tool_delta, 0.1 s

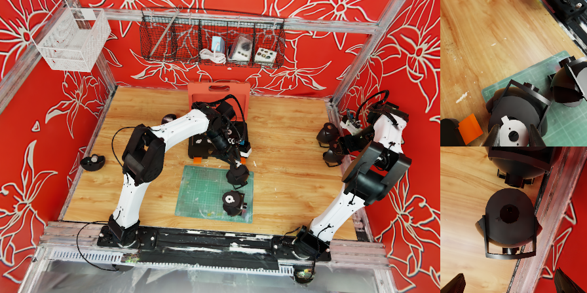R 517 768 478, -4 99 16, 98 0 21, 79. L 78 770 422, 56 73 -38, -55 -2 -84, 26. Camera 897, 2 84 54, 100 -2 0

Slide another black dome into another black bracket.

R504503525499502500499 L487495515500500499497
